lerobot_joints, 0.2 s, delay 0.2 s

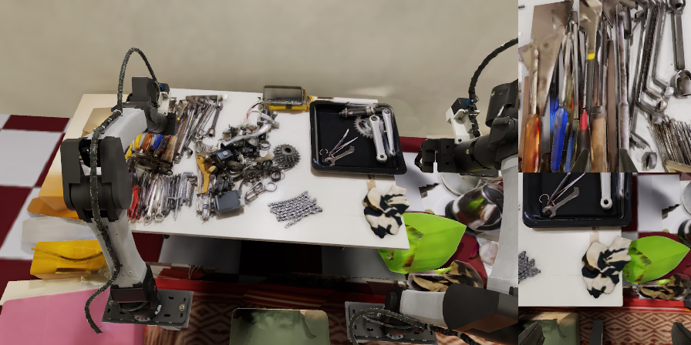R joints -13 77 97 -84 -6 -11, 275 -346 305, 45 1 -89, 0 -100 -1, 93. L joints 6 114 86 -28 5 8, 508 339 104, 57 -2 -82, -5 -100 -1, 22. Camera -122 21 842, 54 3 -84, 6 -100 1
{"right_j1.pos": -13.0, "right_j2.pos": 77.5, "right_j3.pos": 97.4, "right_j4.pos": -83.7, "right_j5.pos": -6.1, "right_j6.pos": -11.2, "right_grip.pos": 100, "left_j1.pos": 5.7, "left_j2.pos": 113.8, "left_j3.pos": 86.2, "left_j4.pos": -27.7, "left_j5.pos": 4.5, "left_j6.pos": 7.6, "left_grip.pos": 24}

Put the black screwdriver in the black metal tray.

{"right_j1.pos": -13.0, "right_j2.pos": 77.5, "right_j3.pos": 97.4, "right_j4.pos": -83.7, "right_j5.pos": -6.1, "right_j6.pos": -11.2, "right_grip.pos": 100, "left_j1.pos": 8.9, "left_j2.pos": 117.0, "left_j3.pos": 82.0, "left_j4.pos": -21.4, "left_j5.pos": 5.5, "left_j6.pos": 9.0, "left_grip.pos": 25}
